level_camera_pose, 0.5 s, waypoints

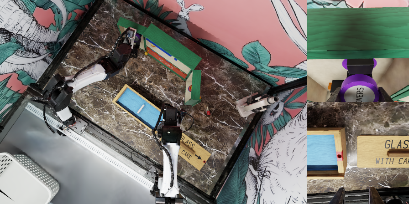R 70 1054 -5, 4 100 6, 80 0 -60, 29. L -94 1057 450, 36 43 83, 92 0 -40, 45. Camera 1229, 0 99 12, 100 0 0
R518764249504600506580500440029 L476764363536543583592500460045

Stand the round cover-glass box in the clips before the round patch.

R518764249504600506580500440030 L478759366537534587592500461039
